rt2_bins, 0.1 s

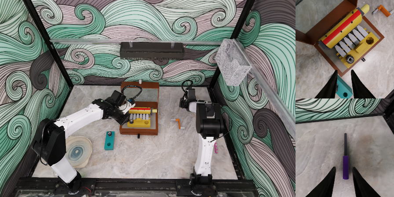R 539 -331 45, 69 -10 -72, -14 -99 0, 38. L 333 73 139, 34 -30 -89, -68 -73 -2, 33. Camera -172 -52 900, 66 0 -75, 0 -100 1

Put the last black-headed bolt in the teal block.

0 128 128 128 128 128 128 152 129 127 127 129 129 126 167
